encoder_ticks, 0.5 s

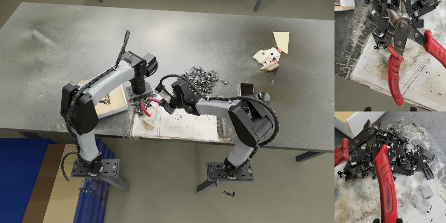R joints 41 99 54 3 -15 -13, 311 18 95, 37 66 -66, 87 -49 0, 16. L joints -36 106 97 -81 0 -61, 281 110 159, 0 0 -100, 43 -90 0, 35. Camera -173 -4 872, 49 -1 -87, 2 -100 2
2518,3174,2658,2079,1882,1897,16,1644,3259,3156,1127,2050,1356,35

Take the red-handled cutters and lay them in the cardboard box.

2518,3174,2658,2078,1882,1897,0,1642,3274,3057,1236,2050,1392,35
